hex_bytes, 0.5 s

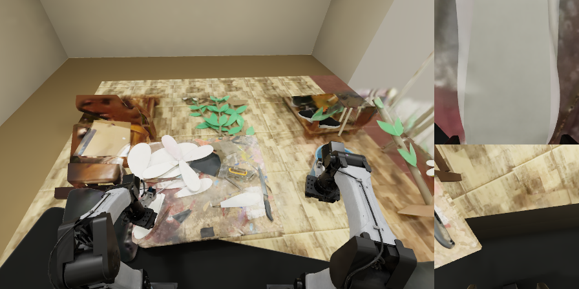R 347 659 330, 4 99 11, 95 -1 -31, 44. L -302 811 292, 0 100 -3, 96 -1 -29, 74. Camera 838, 0 75 66, 100 0 0

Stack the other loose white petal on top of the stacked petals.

80080080080080080087A9FDAF867F7FD831A480ED
